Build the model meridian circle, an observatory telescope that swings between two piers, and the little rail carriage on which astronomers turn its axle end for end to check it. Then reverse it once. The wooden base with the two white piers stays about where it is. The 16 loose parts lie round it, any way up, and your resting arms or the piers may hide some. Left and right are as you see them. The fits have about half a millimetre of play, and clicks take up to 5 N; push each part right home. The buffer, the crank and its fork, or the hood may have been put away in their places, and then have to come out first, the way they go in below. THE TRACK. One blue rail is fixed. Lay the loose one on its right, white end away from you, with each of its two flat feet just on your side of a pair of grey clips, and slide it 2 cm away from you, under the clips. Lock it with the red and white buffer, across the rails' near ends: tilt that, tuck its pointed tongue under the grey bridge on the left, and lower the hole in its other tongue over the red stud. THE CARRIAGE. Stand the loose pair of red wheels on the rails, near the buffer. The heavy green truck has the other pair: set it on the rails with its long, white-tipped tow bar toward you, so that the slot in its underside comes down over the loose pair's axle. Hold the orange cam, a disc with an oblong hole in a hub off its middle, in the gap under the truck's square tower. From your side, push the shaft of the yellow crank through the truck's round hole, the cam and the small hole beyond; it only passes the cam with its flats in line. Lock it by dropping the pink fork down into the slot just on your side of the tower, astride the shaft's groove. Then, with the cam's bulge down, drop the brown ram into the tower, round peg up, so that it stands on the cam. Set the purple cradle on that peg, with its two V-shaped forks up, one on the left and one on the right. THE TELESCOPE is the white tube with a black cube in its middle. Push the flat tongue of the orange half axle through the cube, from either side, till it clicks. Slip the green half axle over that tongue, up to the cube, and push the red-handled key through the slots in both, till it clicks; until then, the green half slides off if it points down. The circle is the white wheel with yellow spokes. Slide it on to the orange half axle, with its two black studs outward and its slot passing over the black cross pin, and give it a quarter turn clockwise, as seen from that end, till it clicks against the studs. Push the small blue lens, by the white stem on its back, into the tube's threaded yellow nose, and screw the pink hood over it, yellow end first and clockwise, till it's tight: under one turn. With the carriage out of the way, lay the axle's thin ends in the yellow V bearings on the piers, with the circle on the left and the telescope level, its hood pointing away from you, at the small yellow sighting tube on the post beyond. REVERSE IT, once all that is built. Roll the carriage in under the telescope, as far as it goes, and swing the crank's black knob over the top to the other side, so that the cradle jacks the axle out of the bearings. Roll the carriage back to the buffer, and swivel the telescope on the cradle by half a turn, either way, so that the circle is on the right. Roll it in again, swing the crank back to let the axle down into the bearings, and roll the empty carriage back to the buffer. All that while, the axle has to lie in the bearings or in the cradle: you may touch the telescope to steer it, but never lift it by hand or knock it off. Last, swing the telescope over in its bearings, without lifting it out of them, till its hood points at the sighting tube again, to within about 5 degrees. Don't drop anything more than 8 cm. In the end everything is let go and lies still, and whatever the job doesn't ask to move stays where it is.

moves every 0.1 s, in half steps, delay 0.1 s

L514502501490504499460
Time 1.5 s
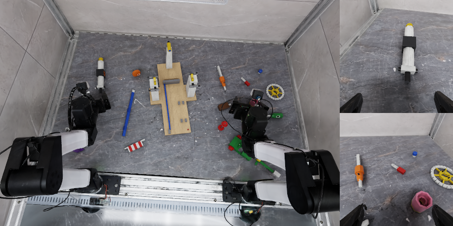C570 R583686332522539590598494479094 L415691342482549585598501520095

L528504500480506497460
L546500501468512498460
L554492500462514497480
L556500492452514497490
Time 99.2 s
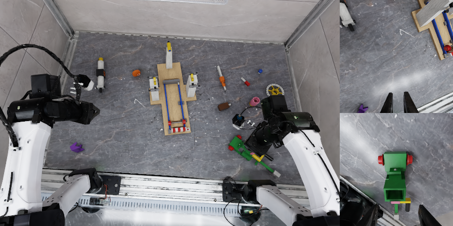C570 R576678283499600500566501575056 L435660310533589533593477470015

L513488513509508491500
L511488513509508491500
L511488513509508491500
L509490513510508493500
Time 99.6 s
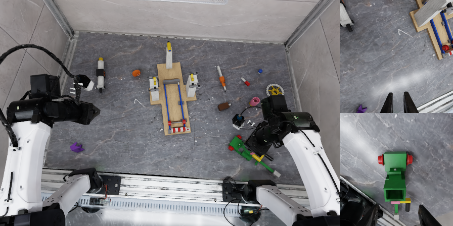C570 R576678283499600500566501575056 L435660310535588533592475469015

L507492514508506495500
L503494512506502498500
L501496510
L498500506
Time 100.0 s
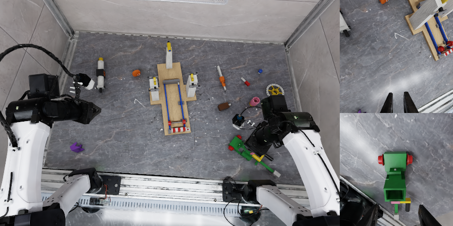C570 R576678283499600500566501575056 L436658311538586535590474466015

L498502504
hold
hold
hold
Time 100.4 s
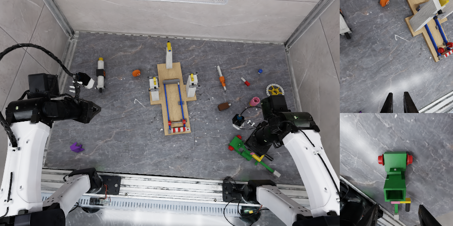C570 R576678283499600500566501575056 L436658311538585536590474465015

hold
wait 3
R498516500
R496530498
R496532498
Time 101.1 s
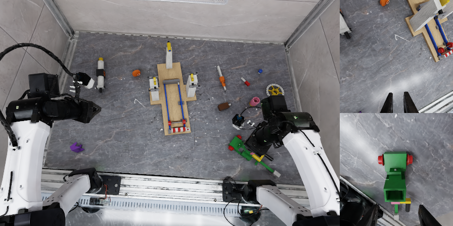C570 R576679283499600499566501575056 L436658312538585536590474466015

R496530502504500502500
R495526508508500501500
R495526508508500501500
R493520509508500501500
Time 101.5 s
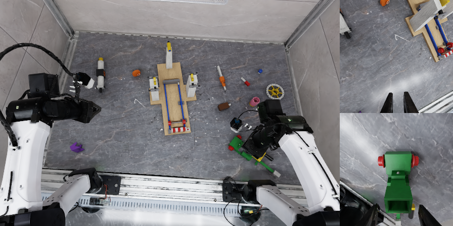C570 R576684281499600497566502575056 L436658312538585536590474466015

R495510510508500503500
R495510510506502502500
R495512508506502502500
R494514506
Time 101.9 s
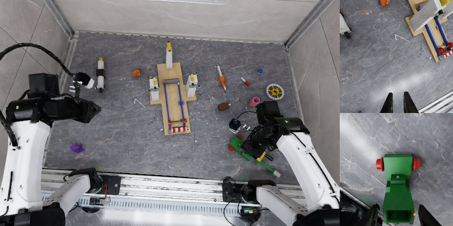C570 R576686282499600499565501576056 L436658312538585536590474466015

R496514504
R496510506
R496508506
R496504506
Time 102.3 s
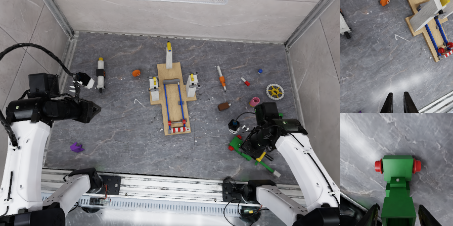C570 R576688282499600499565501576056 L436658312538585535590474466015

R496504504
R496502502
R496502502502502502465
R496502502502502502465
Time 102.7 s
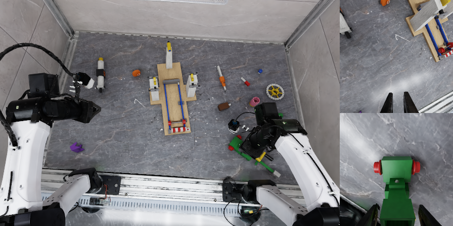C570 R576689282499600500565500576048 L436658312538585535590474466015

R496500502502502502481
R496500502502502502487
R496500500500502502487
R496500500500500502487
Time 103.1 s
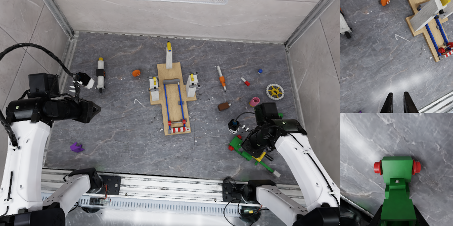C570 R576689282499600500566500575035 L436658312538585535590474466015

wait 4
R498484500
R500470502500500500490
R485452519502508500490
R472436534502516500490
R458424555504524500490
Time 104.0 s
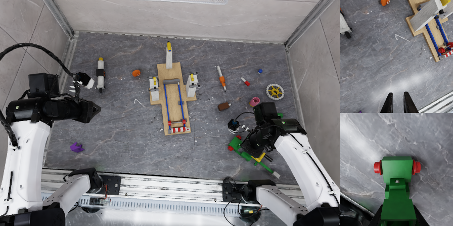C570 R574688282499600498567502575035 L436658312538585535590474466015

R451424570508532499490
R451430570508536497490
R446438558506538498490
R443440550504540498490
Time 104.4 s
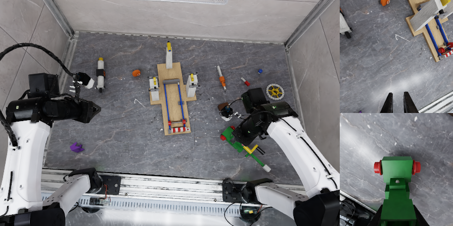C570 R565681291498600499574502567035 L436658312538585535590474466015

R441440548504542498490
R462448537506532498490
R460450537506532498490
R452450535506532498490
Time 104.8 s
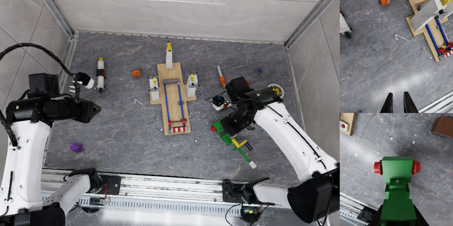C570 R555677297498600498583503555035 L436658312538585535590474466015

R437448543506534496490
R453452537510526497490
R452454535510528499490
R450454530508530497490
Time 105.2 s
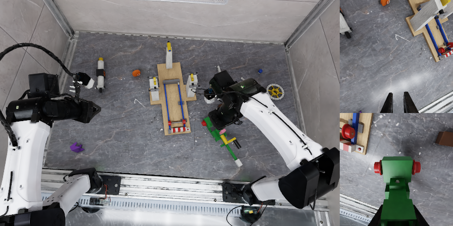C570 R545674302498600497589503545035 L436658312538585535590474466015

R434452535508532495490
R420454536510532497490
R420456532512532499490
R426458527510534497490
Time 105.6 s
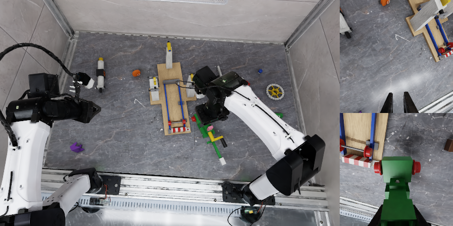C570 R532673305498600496594503534035 L436658312538585535590474466015

R428464529508532497490
R428470533508530497490
R428472537510528499490
R441478542510522499490
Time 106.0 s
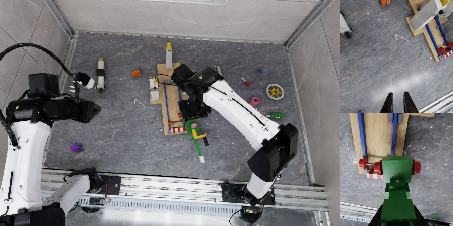C570 R518674308499600496598502522035 L436658312538585535590474466015

R453480543510516499490
R467478542510512499490
R480474535510510499490
R488472529510506499490
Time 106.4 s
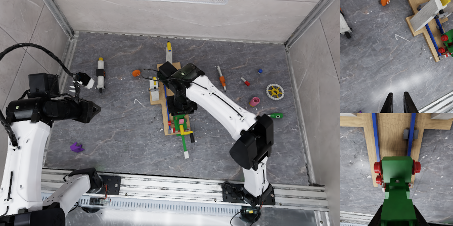C570 R509678314500600496599501514035 L436658312538585535590474466015

R490478525510504499490
R490482523510502499490
R492484523510502499490
R494474523512500501490
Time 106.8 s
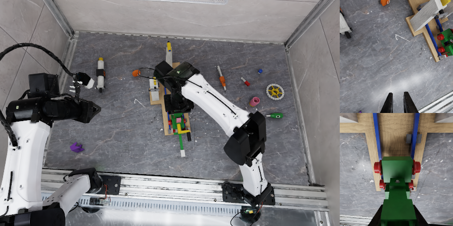C570 R507680315501600494599500512035 L436658312538586535590474466015

R496472524514500503490
R496478524514500503490
R496484522514500503490
R498484522514500503490
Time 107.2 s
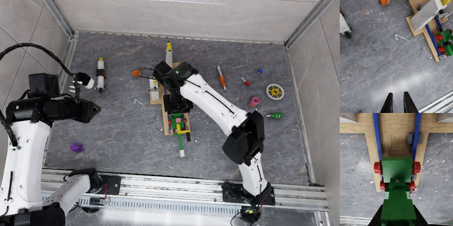C570 R506680315501600494599500512035 L436658311538586535590474466015

R499484520512500501490
R499484520512500501490
R499484520512500501490
R499484520512500501490
R499484520512500501490
R499486520512500501490
R497486520512500503490
R497486516510500503490
R499486512508500501490
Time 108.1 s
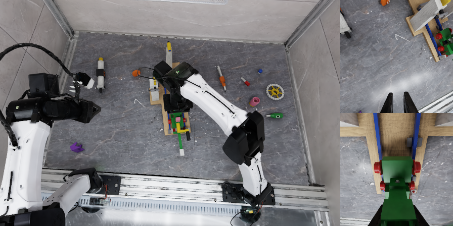C570 R506680317501600497599500512035 L436658311538586535590474466015

R500488506
R500488500
R500488500
R500488500
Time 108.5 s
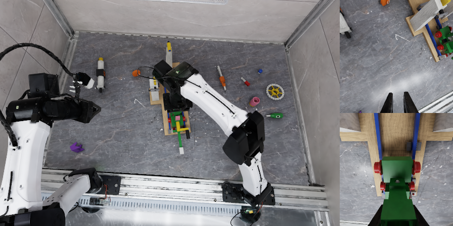C570 R506680318501600499599499512035 L436658311538586535590474466015

R500488500
R500488500
R500488500
R500488500
R500490500
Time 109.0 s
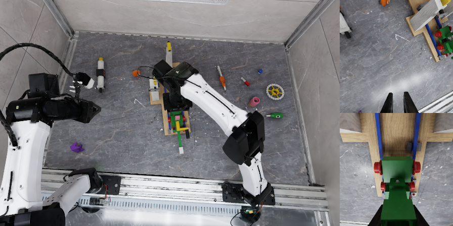C570 R506680318500600499599500512035 L436658311538586535590474466015

R502492498
R504494498
R504494496
R504494496
R504494496
R504494496
R502494498
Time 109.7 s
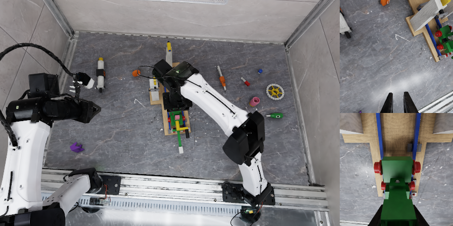C570 R505680318500600500599500512035 L436658311538586535590474466015

R502496498
hold
hold
hold
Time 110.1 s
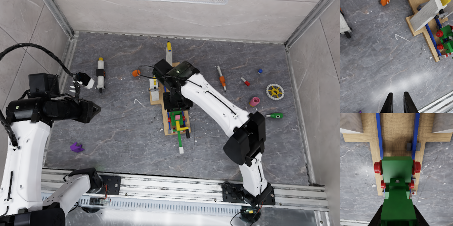C570 R506679318500600500599500512035 L436658311538586535590474466015

hold
R500504500
R500504500
R500504500
R500504500
hold
R502508502
R504510506502502500490
R504510504
R504510504
R504506504
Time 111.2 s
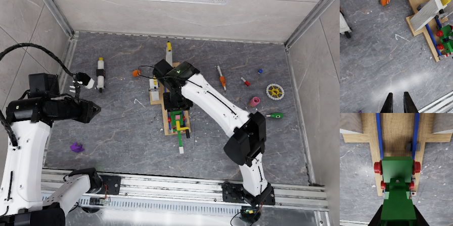C570 R506679318500600500599500512035 L436658311538586535590474466015

R502502504
R502502504
R502502504
R504502502
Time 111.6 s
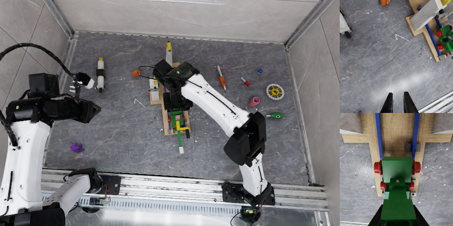C570 R506679318500600501599500512035 L436658311538586535590474466015

hold
hold
hold
hold
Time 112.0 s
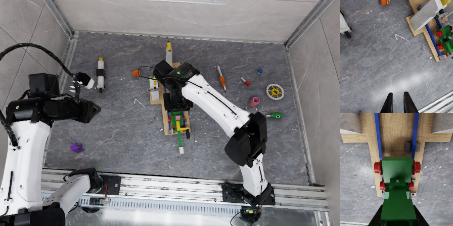C570 R506680318500600501599500511035 L436658311538586535590474466015

R500504502
R500508502
R500512502
R500512502
R500516502
R500522500
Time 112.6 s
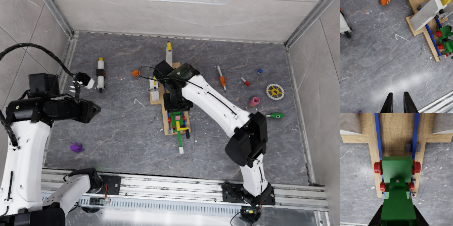C570 R506680318499600501599500511035 L436658311538586535590474466015

R500522500
R500522502
R500522502
R500522502
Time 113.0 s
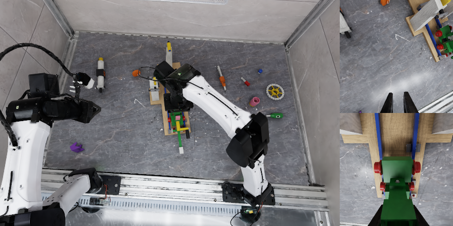C570 R506680318499600502599501511035 L436658311538586535590474466015

R500522502
R500522502
R500522502
R500522502
R500520502
R500520502
R500520502
R500520502
R500520502
R500520502
R500518502
R500518502
R500518502
R500518502
R500518500
R500518502
R500506502
R500494502
R500494502
R500494502
R500494500
R500494500
R500494500
R500494500
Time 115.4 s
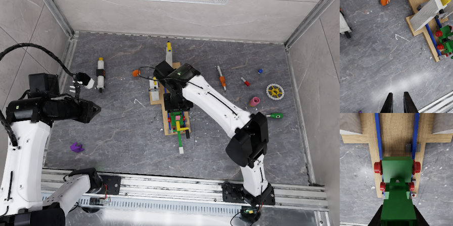C570 R506680318499600502599501511035 L436658311538586535590474466015

R500494500
R500494500
R502494500
R502494500
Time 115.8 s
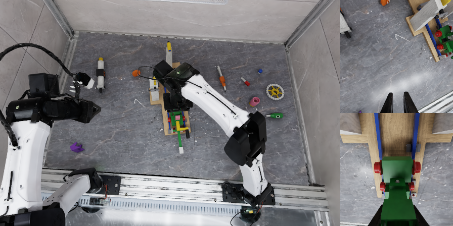C570 R506680318500600501599500511035 L436658311538586535590474466015

R502494500
R500494500
R500494500
R500494500
R500494500
R500494500
R500496500
R500500500
R498500498
R498502496
R498504494
R496504494500498500490
R496504496
R496504500
R498504502
R500504504
R502504502
R506504502
R504506498
R503506492
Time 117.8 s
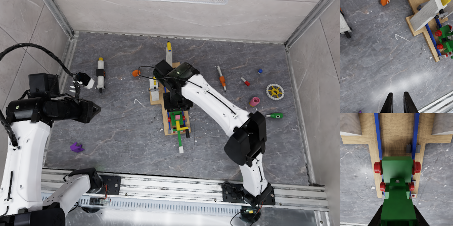C570 R506680319500600501599500511035 L436658311538586535590474466015

R501506492
R499508492
R500508494
R500508496
R500512496
R500516496
R500516496
R500516496
R500516496
R500516496
R500516496
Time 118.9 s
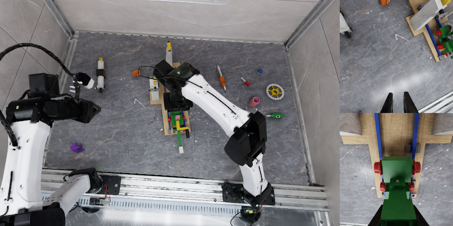C570 R506680318499600501599500511035 L436658311538586535590474466015

R500516496
R500516496
R498516496
R500516498
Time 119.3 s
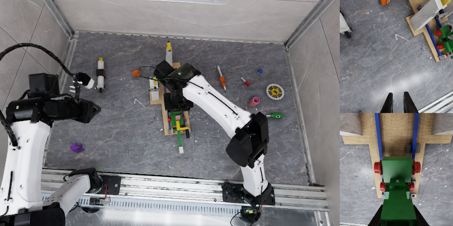C570 R506680318499600502599501511035 L436658311538586535590474466015

R500516498
R500516498
R500516498
R500516498
R498504496
R498494496
R500494498
R500494498
R500494498
R500494498
R500494498
R500494498
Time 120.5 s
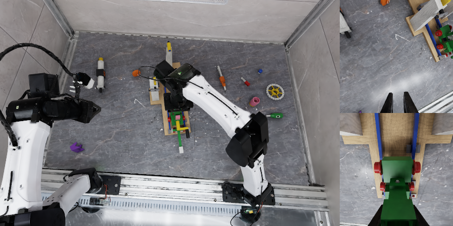C570 R506680318499600502599501511035 L436658311538586535590474466015

R500494498
R502494498
R500494498
R500494500
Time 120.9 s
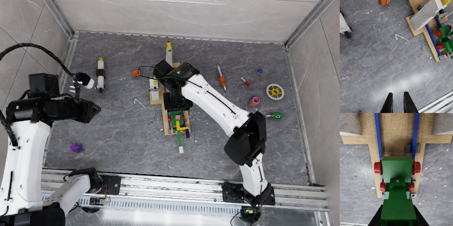C570 R506680319500600501599500511035 L436658311538586535590474466015

R500494500
R500494500
R500494500
R500492498
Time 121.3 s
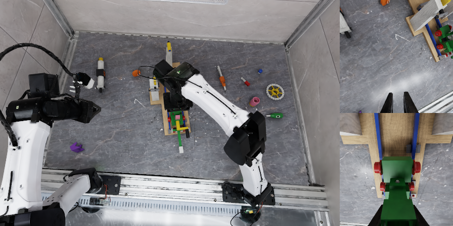C570 R506680319500600501599500511035 L436658311538586535590474466015

R500492498
R500492498
R500492498
R500492498
R500492498
R500494500
R498494500
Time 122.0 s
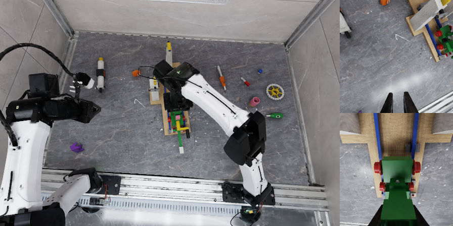C570 R506680318500600500599500511035 L436658311538586535590474466015

R498494502
R498494502
R498494502
R498494502
R498494502
R498494502
R498494500
R498494500
R498496500
R498496500
R498496500
R498496500
R498496500
R500496500
R498496500
R500496500
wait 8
R498498500
R498500500
R496502500
R496504500
R498504502
R502506504
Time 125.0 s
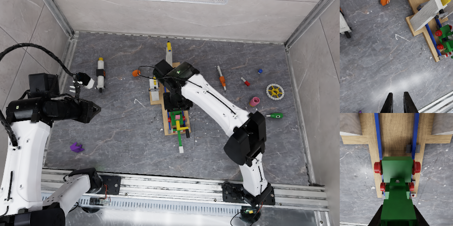C570 R506680319500600501599500511035 L436658311538586535590474466015

R506504504
R508504501
R508504497
R505504492
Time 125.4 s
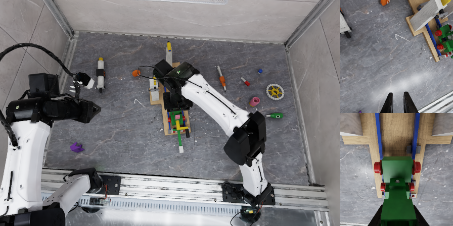C570 R506680319500600501599500512035 L436658311538586535590474466015

R503506490
R503506490
R501508492
R499510492
R502512496
R504512500
R506510500
R506510500
R506514500
R506518500
R506518500
R506518498
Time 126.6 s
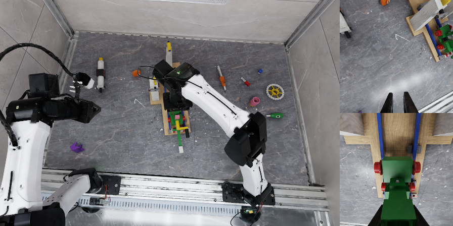C570 R505680319499600502599501512035 L436658311538586535590474466015

R508516497
R508516497
R508516497
R506516498
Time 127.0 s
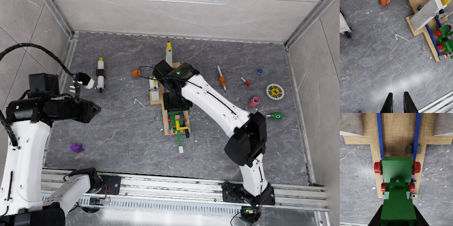C570 R505680319499600502599501512035 L436658311538586535590474466015

R504514498
R504514498
R504514498
R504514498
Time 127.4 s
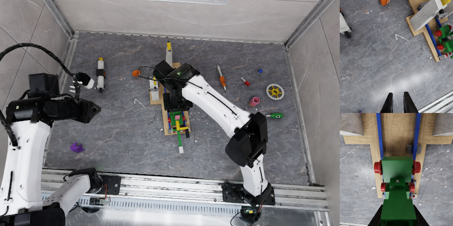C570 R506680318499600502599501512035 L436658311538586535590474466015

R504514498
R502512498
R502512498
R502512498
R502512498
R502512498
R502512498
R502512498
R502512498
R502512500
R502510498
R502510498
R502510500
R502510500
R502510498
R502510500
R502510500
R502502498
R502492498
R502492500
